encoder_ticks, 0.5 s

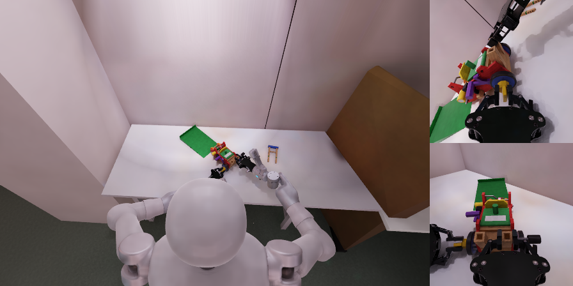R joints 36 41 -49 -77 50 4 20, 603 -127 79, 70 68 -22, 69 -72 -3, 18. L joints -51 31 91 -87 -19 9 25, 540 -33 34, 79 -58 -18, -52 -48 -71, 14. Camera -122 -31 1109, 63 4 -78, 4 -100 -1
2460,2519,1488,1170,2615,2088,2275,18,1470,2406,3084,1056,1830,2153,2333,14

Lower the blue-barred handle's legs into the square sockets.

2447,2544,1492,1140,2620,2092,2265,30,1464,2518,3055,942,1735,2132,2253,14
